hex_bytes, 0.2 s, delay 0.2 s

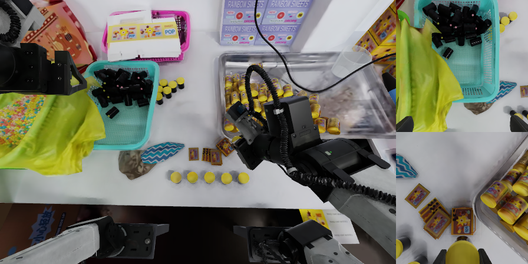R 104 443 188, -37 80 46, 76 -2 65, 31. L -273 250 230, 1 88 47, 100 0 -2, 94. Camera 554, -1 90 44, 100 2 0

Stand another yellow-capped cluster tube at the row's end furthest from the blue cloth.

66381A7EF7ED80C7F7BB1800800800800800800000
